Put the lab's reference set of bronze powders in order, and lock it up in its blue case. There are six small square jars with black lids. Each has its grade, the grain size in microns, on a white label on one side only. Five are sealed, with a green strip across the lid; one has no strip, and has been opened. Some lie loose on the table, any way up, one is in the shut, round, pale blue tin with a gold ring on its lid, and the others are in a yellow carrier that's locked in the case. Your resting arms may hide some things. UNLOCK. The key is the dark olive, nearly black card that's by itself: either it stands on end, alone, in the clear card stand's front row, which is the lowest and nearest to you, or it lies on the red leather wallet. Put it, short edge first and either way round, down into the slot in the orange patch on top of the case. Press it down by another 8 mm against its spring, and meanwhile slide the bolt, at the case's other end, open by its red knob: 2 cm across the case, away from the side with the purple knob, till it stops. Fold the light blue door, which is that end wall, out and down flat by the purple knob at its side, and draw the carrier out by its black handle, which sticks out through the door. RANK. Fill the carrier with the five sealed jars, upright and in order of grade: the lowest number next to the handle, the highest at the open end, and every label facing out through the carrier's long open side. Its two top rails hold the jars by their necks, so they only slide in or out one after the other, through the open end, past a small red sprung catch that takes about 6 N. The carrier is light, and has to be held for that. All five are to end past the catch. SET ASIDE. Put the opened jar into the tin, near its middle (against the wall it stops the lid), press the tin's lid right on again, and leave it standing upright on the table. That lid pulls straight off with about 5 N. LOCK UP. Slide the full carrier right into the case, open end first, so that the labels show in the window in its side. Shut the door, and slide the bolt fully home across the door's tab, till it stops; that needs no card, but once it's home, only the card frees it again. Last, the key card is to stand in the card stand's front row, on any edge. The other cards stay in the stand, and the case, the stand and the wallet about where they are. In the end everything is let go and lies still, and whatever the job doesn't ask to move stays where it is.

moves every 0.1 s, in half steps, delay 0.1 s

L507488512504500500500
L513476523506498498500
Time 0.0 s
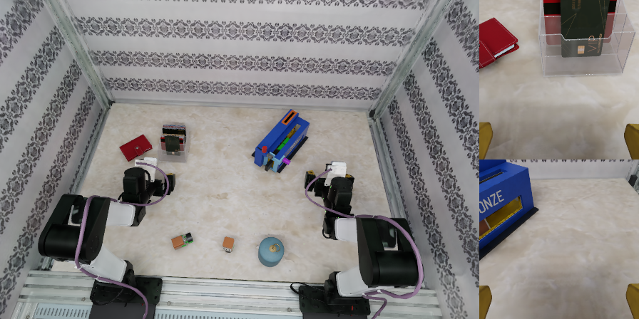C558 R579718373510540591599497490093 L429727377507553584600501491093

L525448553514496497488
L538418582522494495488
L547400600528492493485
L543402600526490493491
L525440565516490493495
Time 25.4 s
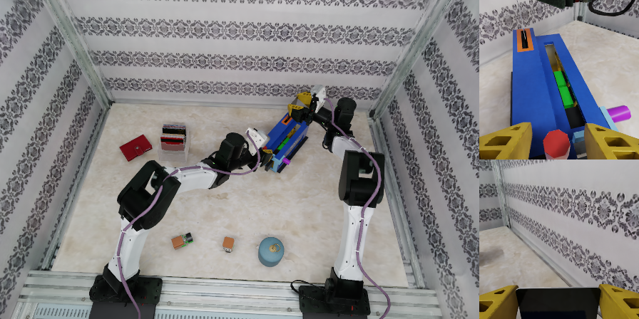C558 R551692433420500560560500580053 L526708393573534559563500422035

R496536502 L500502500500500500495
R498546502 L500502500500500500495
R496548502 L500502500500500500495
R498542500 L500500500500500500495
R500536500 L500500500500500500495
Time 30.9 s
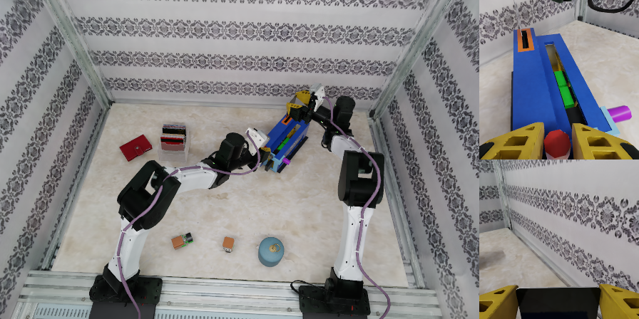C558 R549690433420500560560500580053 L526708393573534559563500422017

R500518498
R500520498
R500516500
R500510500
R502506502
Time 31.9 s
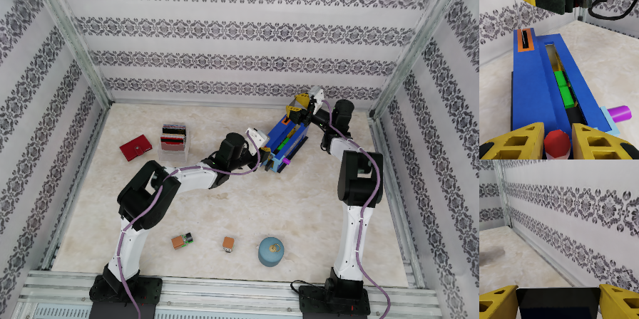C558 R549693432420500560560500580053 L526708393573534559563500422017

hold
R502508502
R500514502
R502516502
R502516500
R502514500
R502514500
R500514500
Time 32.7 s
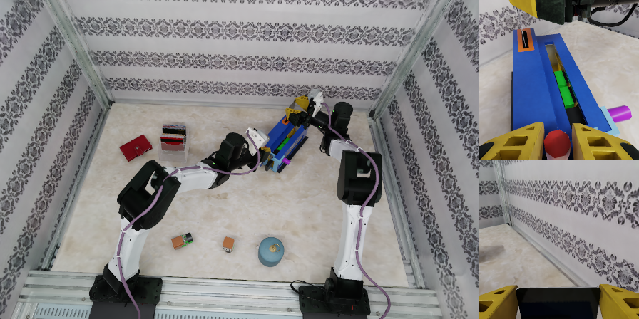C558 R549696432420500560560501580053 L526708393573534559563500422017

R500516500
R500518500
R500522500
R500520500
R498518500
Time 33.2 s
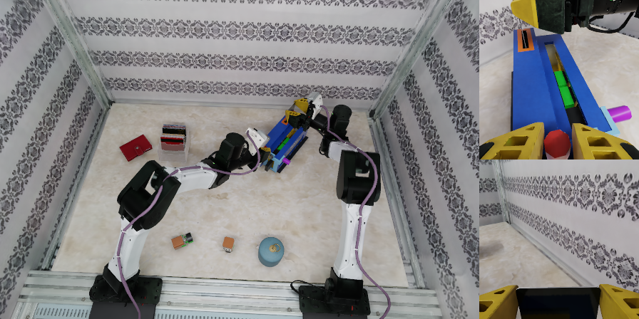C558 R549699432420500560560500580053 L526708393573534559563500422017

R498516500
R498514498
R498510498
R498504498
hold
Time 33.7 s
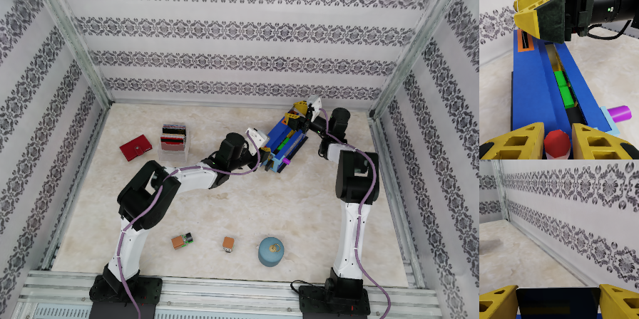C558 R549703432420500560560500580053 L526708393573534559563500422017

hold
hold
R498510500498498502500
R498518500496498502500
R498518500
R500514500494498500500
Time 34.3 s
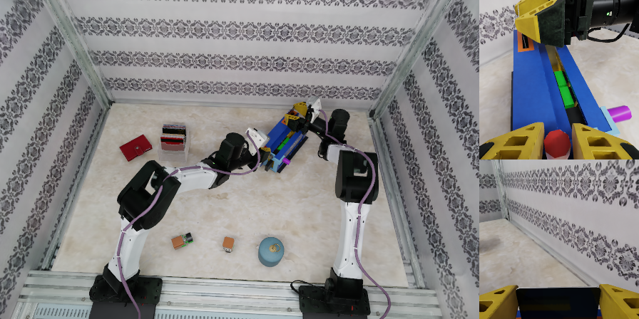C558 R549704432420500560560500580053 L526708393573534559563500422017

R500516498494498502500
R500522498492498502500
R500528498490498503500
R500534498488498501500
R500536498488500501500
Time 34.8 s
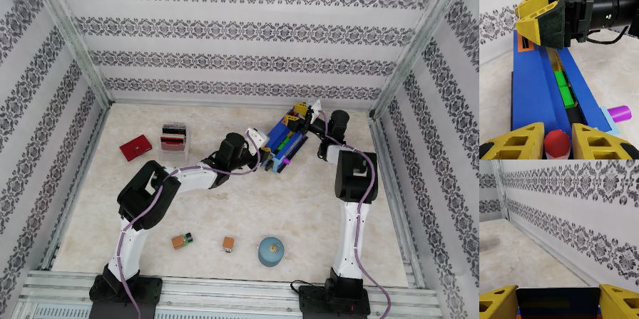C558 R549705432420499560560500580053 L526708393573534559563500422017

R500534498488500501500
R500534498488498503500
R500534498488498503500
R500532498488498501500
R500528498488498501500
R500528498488498501500
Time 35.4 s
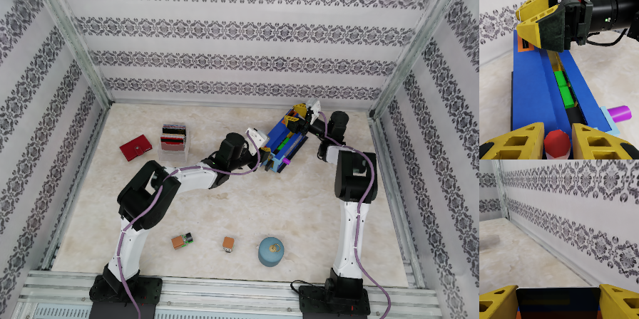C558 R549706432420499560560500580053 L526708393573534559563500422017

R500528498488500501500
R500526500488500501500
R500526500488500501500
R500524500488500501500
R500524500490500501500
R500522500490500501500 L490500507500500500506
R500522500490500501500 L483500513
R500522500490500501500 L475500517
R500522500490500501500 L471500522
R500522500490500501500 L469500522
R500522500490500501500 L471498522
R500524500490500501500 L469498522
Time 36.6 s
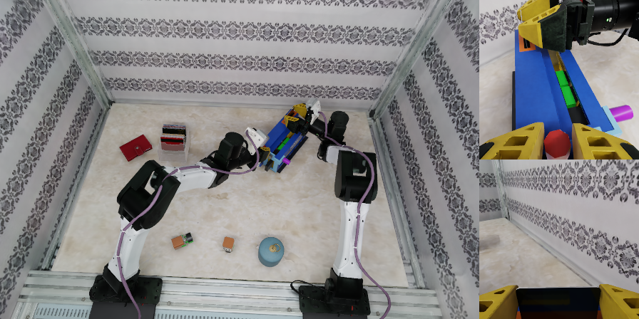C558 R549706432420499560560500580053 L525708393573534559563500422017

R500522500490500501500 L467498524
R500522500490500501500 L465498524
R500522500490500501500 L465498526
R500522500490500501500 L469498522
R500522500490500501500 L473498519
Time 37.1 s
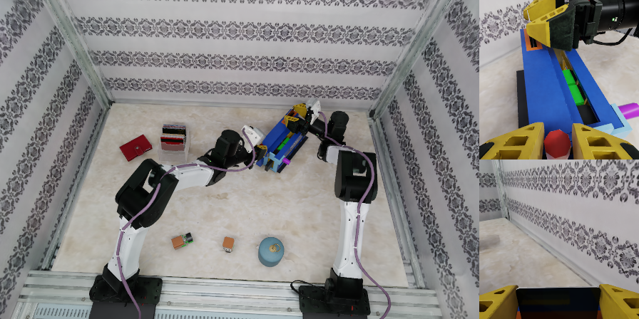C558 R549706432420499560560500580053 L523708395574534558562499422017

R500522500490500501500 L477498515
R500522500490500501500 L479498515
R500522500490500501500 L479498515
R500522500490500501500 L477498515
R500522500490500501500 L481498513
R500522500490500501500 L485498511
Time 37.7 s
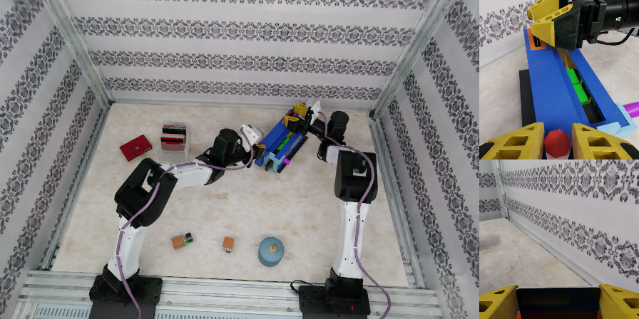C558 R549706432420499560560500580053 L521708396574534558562499422017

R500522500490500501500 L484498509
R500522500490500501500 L484498509
R500508500494500500500 L496500502500498502522
R500494500496500500500 L504500498500498502522
R500480500498500500500 L500494492500498502513
R500468502500500500500 L497490482
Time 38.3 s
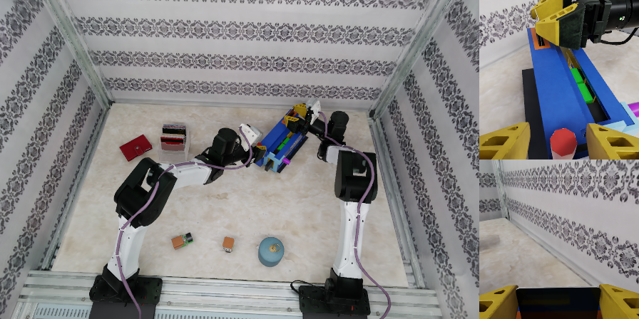C558 R549706432420499560560500580053 L520708397573534559563499422038

R500456502 L476474471
R500442500 L462450462
R500430500 L454430454
R500420500 L454420460506502496500
R500418500 L467432474506502496500
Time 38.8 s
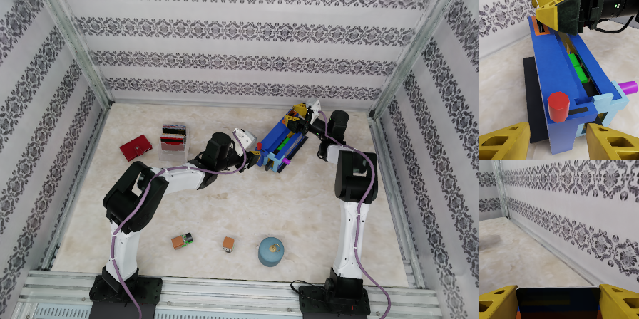C558 R550706432420501560560501580053 L514707391572537559564499423038

R500402498506500502500 L485454481
R500388498510500501500 L501474484
R498382496512498501500 L505484482500506500500
R496376496514498501500 L507482484500506500500
R496368494516496501500 L507480484500506498500
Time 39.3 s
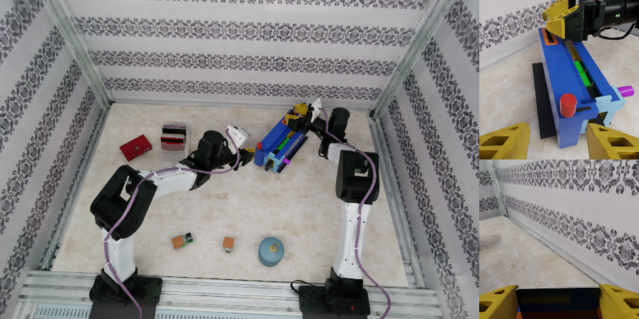C558 R550706433421504561561507579053 L510702390571535561565500424038

R496362492520496499500 L507476486502506498500
R494358492522496499500 L507476488502506498500
R493354490524496501500 L505480490
R493354490524496501500 L504490494
R493354490526496501500 L504498496
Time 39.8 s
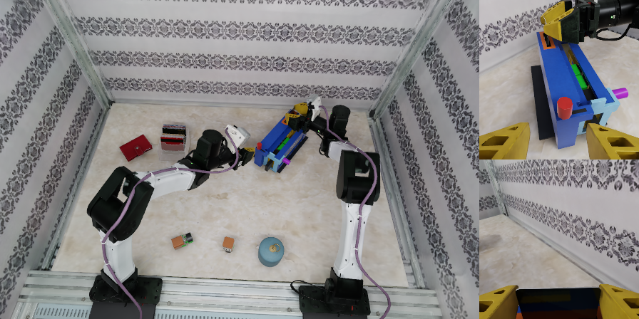C558 R550706433421507561562509578053 L510699389572534560564500423038

R493354490526496501500 L502502498
R493354490526496503500
R493354490528494503500
R493354490528494503500
R493354490528494503500
R493356490528494503500
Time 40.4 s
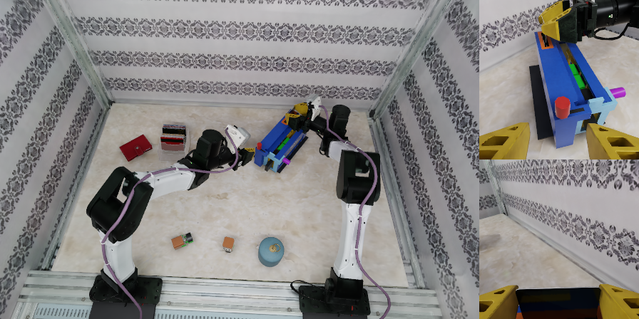C558 R550706433421508561562510578053 L510699389573535559563500423038

R493358490528496503500
R493358490528496503500
R493354490530494500500
R493356490532494500500
R493356490534494500500
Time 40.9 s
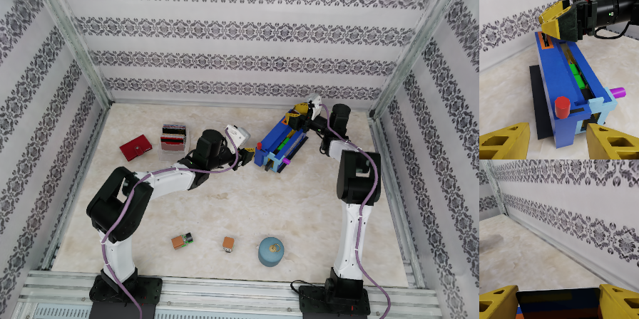C558 R551705433422509561562513577053 L510699389573535559563500422038

R493356490536494498500
R493356490536494498500
R493356490536494498500
R493356490538494498500
R493356490538494498500
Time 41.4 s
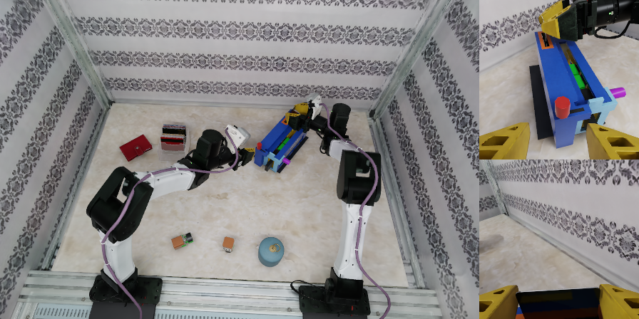C558 R551705433422510561562514577053 L510699389573535559563500422038

R493356490538494498500
R493356490538494498500
R493356490538494498500
R493356490538494498500
R493356490538494498500
R493356490538494498500
R500500500500500500500
hold
R500496500
R500494500
R500494500
R500494500
R500494500
R500494500
R500494500
R500494500
R500494500
R500494500
R500496500
R500496500
R498494498510498499500
R496494498516498497500
R496494496524496497500
R494494496532496496500
R494494494538494494500
R494504494542496492500
R494524498530500492500
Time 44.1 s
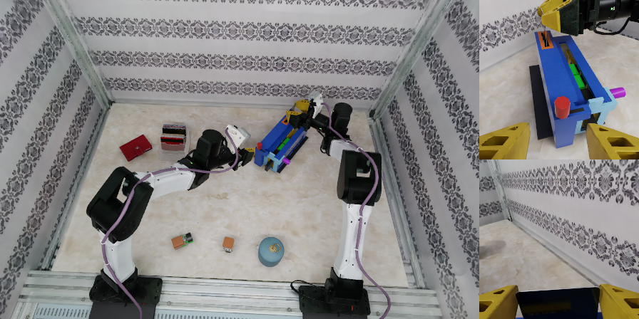C558 R550700433420503560560507580053 L510699389573535559563500422038

R496540500520502493500
R496550502514504493500
R498558502510504493500
R498558502508504494500
R500560504508504494500
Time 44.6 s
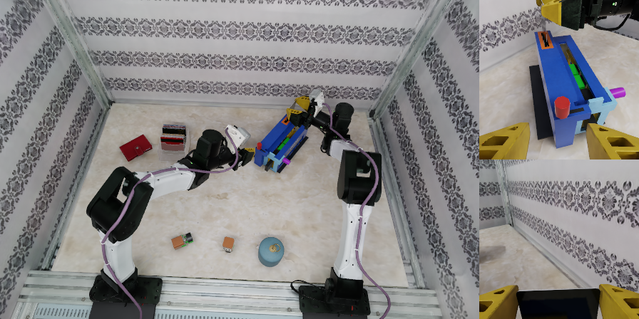C558 R550697432419498558558500581053 L510699389573535559563500422038

R500560504504506494500
R502558504500506494500
R504556504494506496500
R506554506488508499500
R506552508484508501500
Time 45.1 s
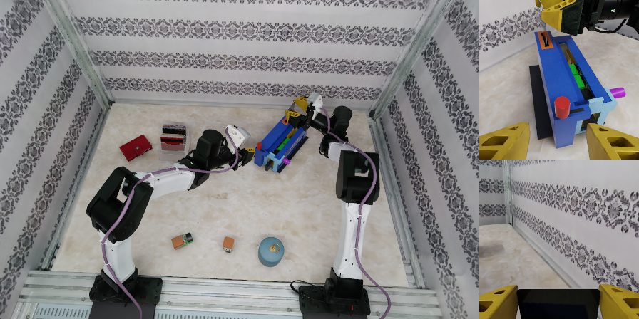C558 R549697431418495557557490582053 L510699389573535559563500422038

R508548508482508503500
R506538508482506503500
R506518506486504503500
R504496504492502502500
R502492502
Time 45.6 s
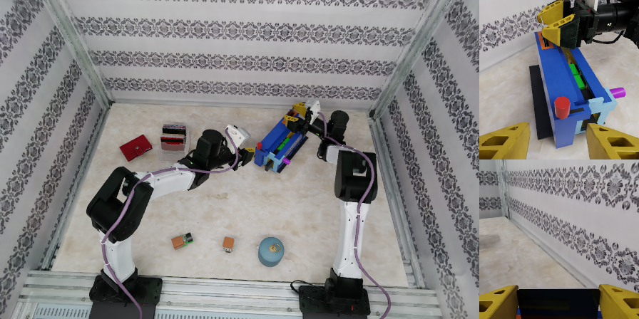C558 R549705432419498559559494581053 L510699389573535559563500422038

R502490502
R502490502
R502488500
R502486500
R500486500
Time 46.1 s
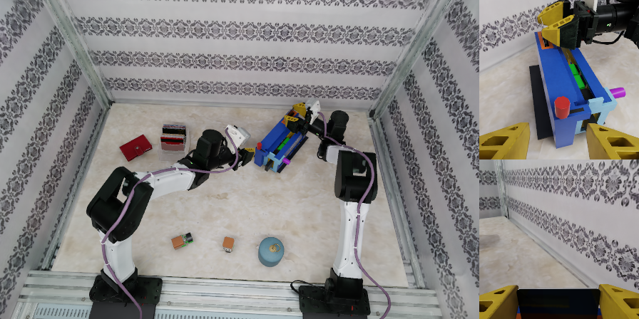C558 R549706432420499560560496580053 L510699389573535559563500422038

R500486500
R500486500
R500486498
R500488498
R500488498
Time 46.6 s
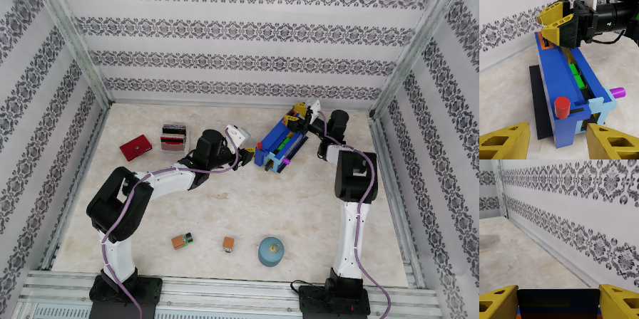C558 R549706432420500560560498580053 L510699389573535559563500422038

R500490498
R500482498514498491500
R500476498525496483500
R500454498525498483500
R500434498523498487500
R500414498520498491500
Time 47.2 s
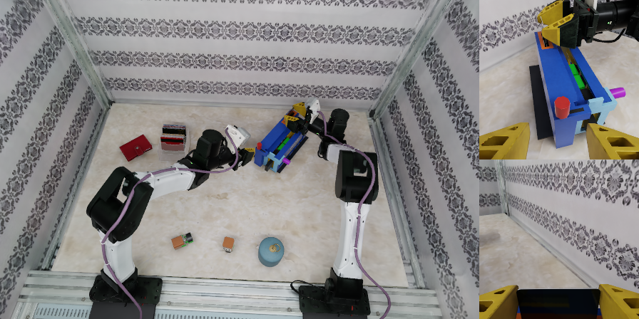C558 R549705432419501559559495580053 L510699389573535559563500422038

R500402498520498493500
R500394500518500495506
R500390500516500497500
R500394500510500501500
R500398500504500506500
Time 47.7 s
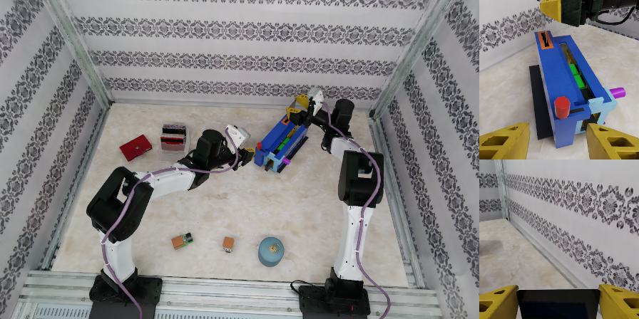C558 R549695432420503559559495580053 L510699389573535559563500422038

R498424500504498506500
R496448500506498504500
R496464500508498502500
R496470498510498499500
R496468498512498497500
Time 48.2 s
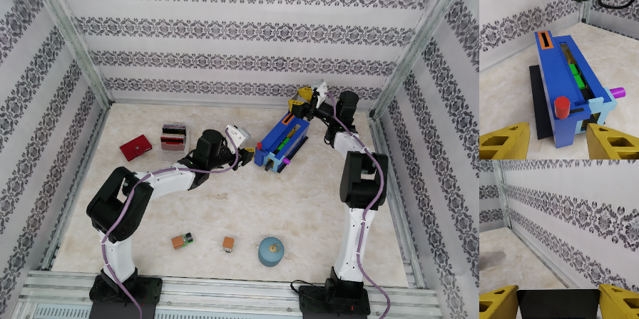C558 R550686432420502560560500580053 L510699389573535559563500422038

R496466498514498497500
R496466498514498497500
R496470498514498497500
R496476498512498497500
R496482498510498497500
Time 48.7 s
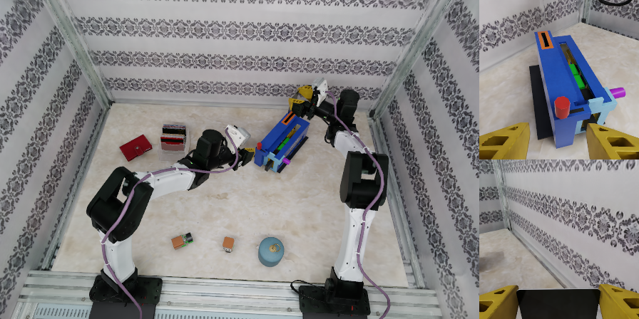C558 R550684433420501560560499580053 L510699389573535559563500422038

R496488498508498498500
R496494498508500500500
R496496498
hold
R500506498
